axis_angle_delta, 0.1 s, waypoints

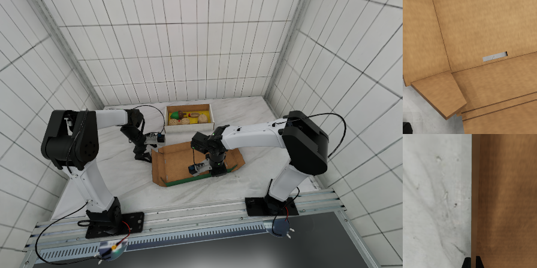R 159 -99 33, 1 -2 -100, 99 13 1, 2. L 296 190 35, -12 -38 -92, -99 11 8, 92. Camera -164 -1 675, 66 -7 -75, -11 -99 0

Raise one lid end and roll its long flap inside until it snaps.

right position: 0.4 0.3 0.0; rotation: 0.17 -0.13 0.98 2.1; gripper: 0.0
left position: 1.7 -1.0 -1.0; rotation: -0.18 0.09 -0.98 17.7
